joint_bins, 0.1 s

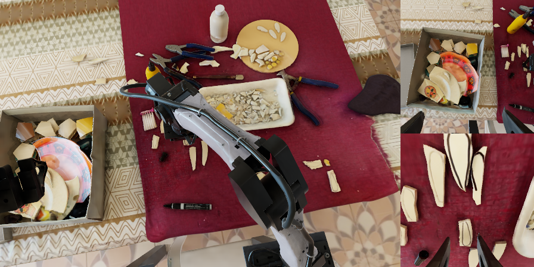R joints 30 130 104 -63 1 32, 383 -9 27, 3 1 -100, -3 -100 -1, 32. L joints 13 77 99 -84 6 12, 273 281 315, 50 3 -87, 2 -100 -2, 92. Camera 153 -22 743, 30 -4 -95, -17 -98 -1

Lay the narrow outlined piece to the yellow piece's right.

128 130 127 128 128 128 86 128 128 128 128 128 128 255
